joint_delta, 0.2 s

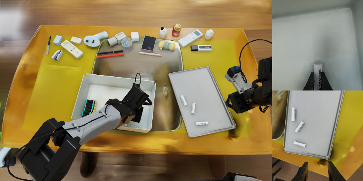R joints -13 80 70 -65 -9 -30, 288 -346 165, 28 10 -95, 33 -94 -1, 36. L joints -45 114 72 -26 -10 -24, 329 21 18, 38 -13 -91, -33 -95 0, 13. Camera 36 21 818, 44 -3 -90, -6 -100 0

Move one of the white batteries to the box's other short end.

R500500500500500500501 L516448506486549584487
